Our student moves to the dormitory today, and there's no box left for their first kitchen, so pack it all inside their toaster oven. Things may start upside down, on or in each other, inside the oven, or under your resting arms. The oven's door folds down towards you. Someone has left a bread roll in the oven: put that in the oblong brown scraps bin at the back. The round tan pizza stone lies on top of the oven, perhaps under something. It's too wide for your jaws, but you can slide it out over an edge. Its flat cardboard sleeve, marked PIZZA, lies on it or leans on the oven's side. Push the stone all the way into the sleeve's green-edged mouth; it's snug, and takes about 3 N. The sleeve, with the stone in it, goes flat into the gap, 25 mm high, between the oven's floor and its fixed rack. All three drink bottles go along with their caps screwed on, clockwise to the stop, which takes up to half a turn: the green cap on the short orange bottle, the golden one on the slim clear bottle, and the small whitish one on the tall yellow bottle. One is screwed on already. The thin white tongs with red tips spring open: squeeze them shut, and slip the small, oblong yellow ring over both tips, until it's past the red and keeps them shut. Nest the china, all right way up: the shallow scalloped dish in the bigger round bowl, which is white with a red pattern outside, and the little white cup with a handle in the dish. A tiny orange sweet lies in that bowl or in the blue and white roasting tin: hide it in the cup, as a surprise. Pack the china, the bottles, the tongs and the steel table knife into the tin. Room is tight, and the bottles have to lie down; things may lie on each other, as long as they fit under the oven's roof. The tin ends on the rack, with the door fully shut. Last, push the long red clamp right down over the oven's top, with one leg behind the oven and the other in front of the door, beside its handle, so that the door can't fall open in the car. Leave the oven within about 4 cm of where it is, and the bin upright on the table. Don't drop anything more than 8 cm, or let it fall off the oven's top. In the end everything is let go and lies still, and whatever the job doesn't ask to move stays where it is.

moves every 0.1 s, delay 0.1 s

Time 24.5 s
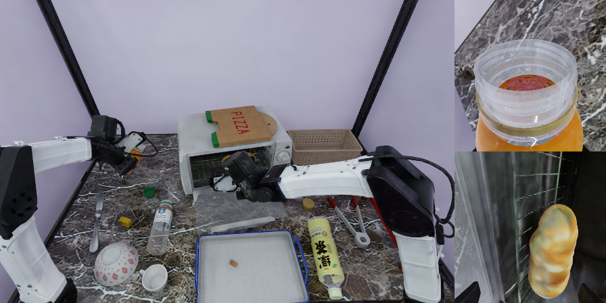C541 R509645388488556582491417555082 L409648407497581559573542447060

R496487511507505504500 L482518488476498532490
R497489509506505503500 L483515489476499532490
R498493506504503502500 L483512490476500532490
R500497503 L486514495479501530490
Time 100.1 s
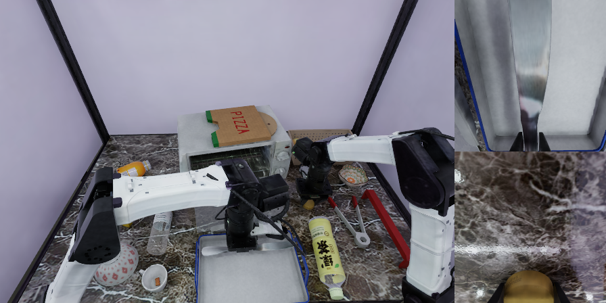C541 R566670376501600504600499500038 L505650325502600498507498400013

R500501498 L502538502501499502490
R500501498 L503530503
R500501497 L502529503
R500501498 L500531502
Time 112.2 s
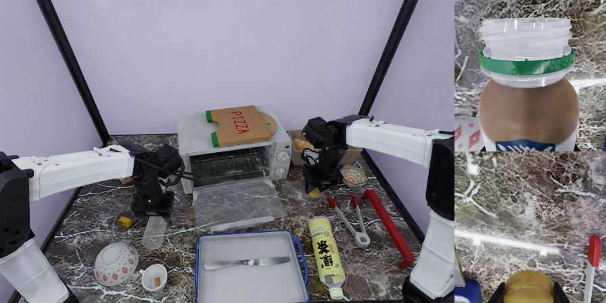C541 R564646372486599507597512521038 L451651347499600506600502491050

R490466464507459518490 L548452489523521497490
R486472467508457519490 L551449488524522496490
R483473471510457520490 L553448489525522496490
R481473473512457522490 L555447490526521495490
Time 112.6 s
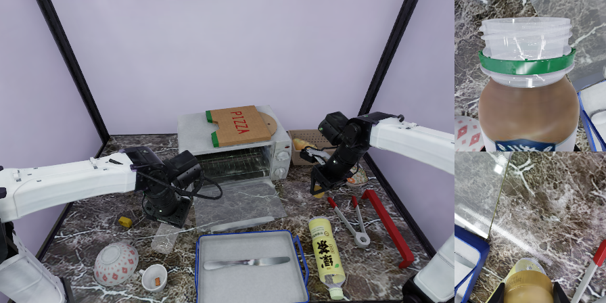C541 R562640364469595504580524556038 L465642340503597523594505466050

R479473474513458523490 L557446491526522494490
R478473475514458524490 L562449491527522492490
R477473476514458524490 L567452493527522491490
R477473475514459525490 L572465496525521491490
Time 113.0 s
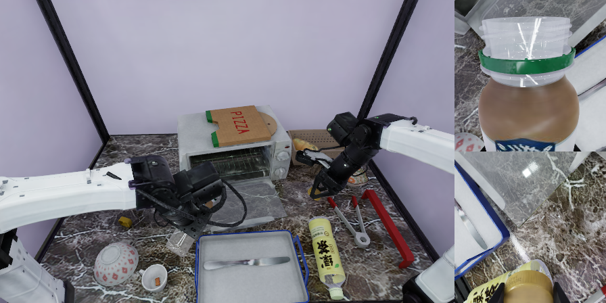C541 R557636359451587497548529583038 L481632333514590541582512445050

R478473473514459525490 L576476499524520492490
R479473471512459525490 L574491505521516492490
R480474469510459524490 L573500508519513492490
R479475470510459524490 L569506512516509492490
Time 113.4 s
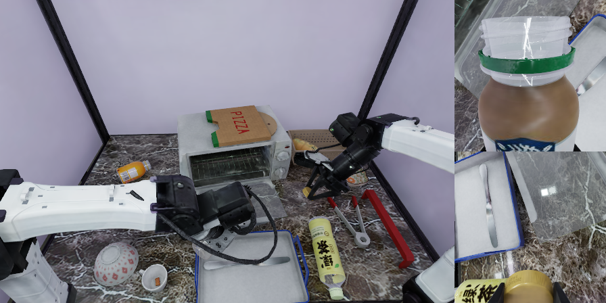C541 R552632354438577486507523597038 L499635331523583551569522432050

R479472474511460524490 L566510515514507491490
R477470479515461525490 L559507515512505491490
R475471483517462525490 L553504514510504490490
R474479477512470520490 L547496511509503490490
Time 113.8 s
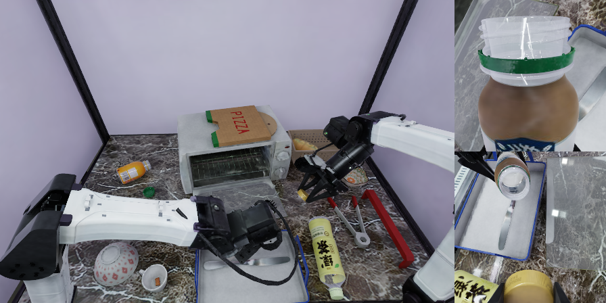C541 R548629352432568473469507595038 L511647334525580555564529429050

R474486470506478515490 L542491509508502490490
R481487471501487510490 L533484507506501491490
R489487477498493507490 L526480505505500491490
R495486484497497505490 L521477504505500491490
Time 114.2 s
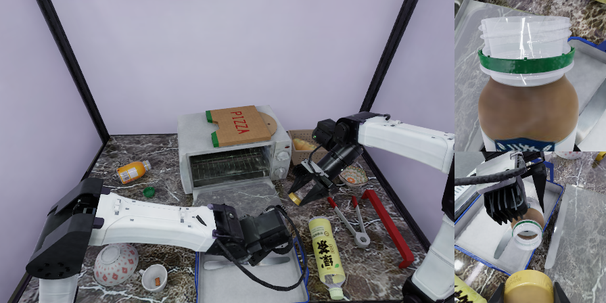C541 R542630348432564465452498588038 L516651335527578556562531428050

R497486486497498505490 L519477504504500491490
R497486486497499504490 L518478504504500492490
R497486487497499504490 L518479503504500492490
R497487487497499503490 L516481503503499493490
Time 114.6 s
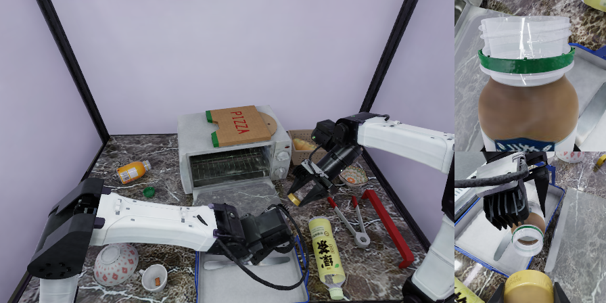C541 R542629347431563464452497587038 L519649336529576558563530428050

R499489488497499502490 L511487501502500495490
R500491490 L504495501
R501496494
R501500498 L498503500
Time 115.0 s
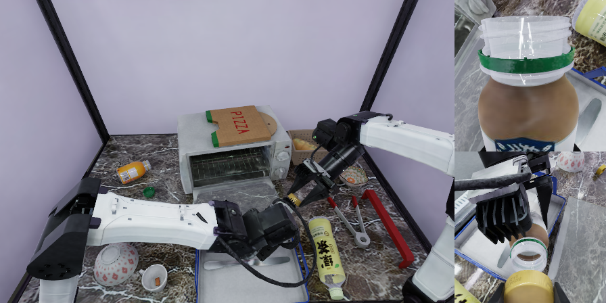C541 R541626344430560463451497587038 L522645336533573559565528429050

L498503500
R500502501 L498503500
R500502501 L498503500
R500502501 L498503500
R500502501 L498503500
R500502501 L498503500
R500502501 L498503500
R500502501 L498503500
R500502501 L498503500
R495504502502500498490 L498503500
R490505502505501496490 L498503500
R489507500504501495490 L498503500
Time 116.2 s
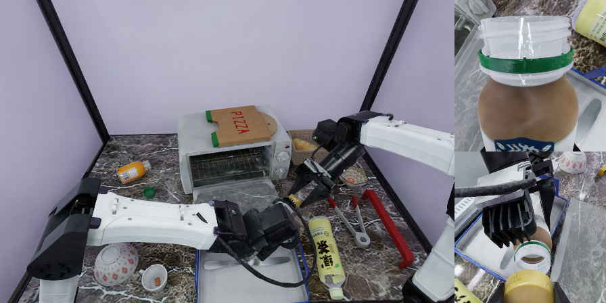C541 R540626343431561461450498586038 L522645336533573559565528429050

R490509499503502495490 L498503500
R496505503503503496490 L499503499
R499502505503503497490 L499502499
R501499506503503498490
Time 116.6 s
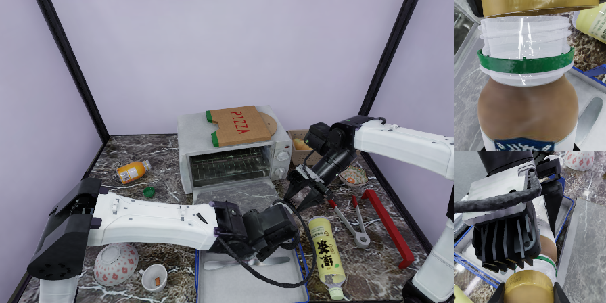C541 R538628342433563461449500586038 L522646336533574559564529429050

R501498506503503499490
R501498505503502499490
R501498505503502499490
R501498504503502499490
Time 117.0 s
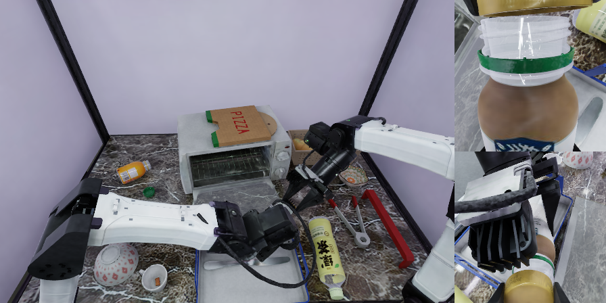C541 R538628342433564462450499587038 L522646336533574559564529429050

R501499504
R501499503
hold
hold
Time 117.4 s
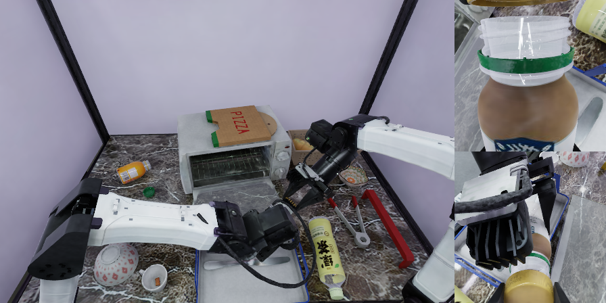C541 R538628343433565464451498587038 L522646336533574559564529429050

hold
R500503500498500503507
R500505500497500505500
R497507499497500505500
R493506498498500505500
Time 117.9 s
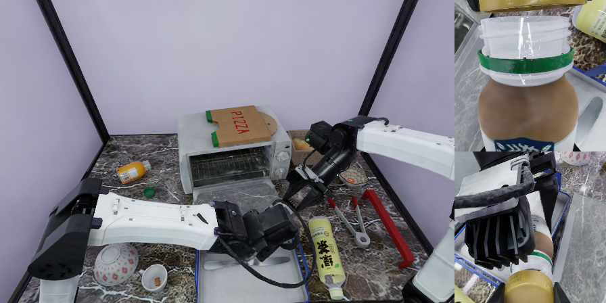C541 R538629342433564463451499587038 L521646336532574559564529429050

R490504498499500505500
R489505497499500504500 L502498500
R487504495498500504500 L503497501
R486504493498499504500 L505496502501499497490
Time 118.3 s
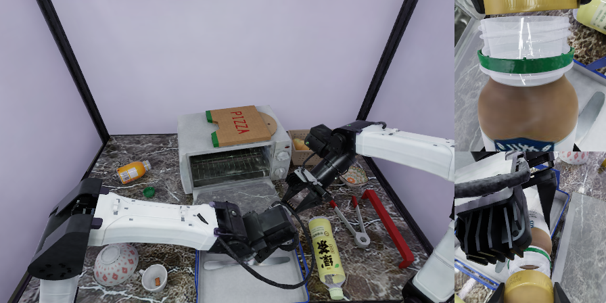C541 R537632343431564465453497588038 L520647336530576558563530428050

R487502492498499504500 L506494502502499496490
R490501493498498503500 L507493503502499495490
R493502494 L508491503502499495490
R495502497 L507492503502499495490
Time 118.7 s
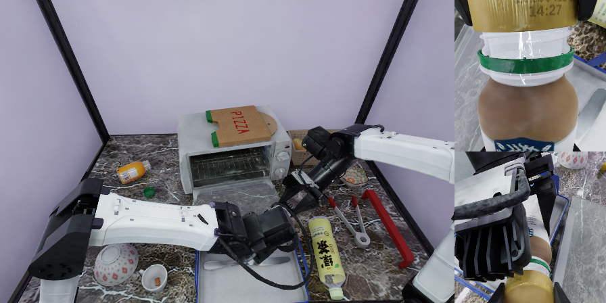C541 R535632341430562464452497588038 L520647336531575558563529428050

R496502498483513493500 L504494502502499497490
R496502498468526486500 L503494502502499497490
R497502498454538479500 L503494502
R497502498448543476500 L502495502
